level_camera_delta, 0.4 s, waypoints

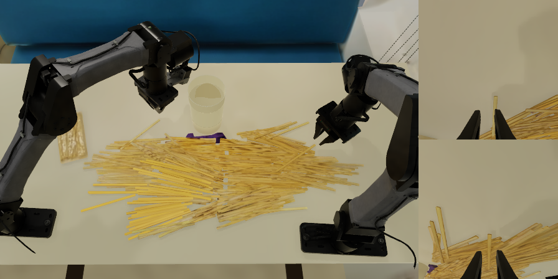R 297 803 414, -24 97 -6, 58 9 -81, 19. L -142 804 512, -8 100 -6, 72 2 -69, 18. Camera 850, 0 89 46, 100 0 0

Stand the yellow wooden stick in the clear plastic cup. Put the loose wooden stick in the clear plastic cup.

R495503497494501503499 L498506486493502504501
